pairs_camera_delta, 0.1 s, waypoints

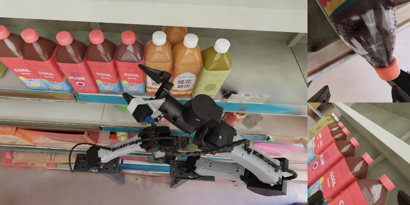R -51 -52 469, -80 -59 8, 50 -74 -46, 91. L 92 358 1161, 30 38 88, 86 30 -42, 77. Camera 1236, 1 -49 -87

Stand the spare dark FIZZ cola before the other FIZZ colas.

R: position x=+4 y=-7 z=-21 rotation rx=+1.0 ry=-5.4 rz=+1.4 | L: position x=+28 y=-20 z=+6 rotation rx=-2.2 ry=-5.7 rz=-17.1 grip=-1
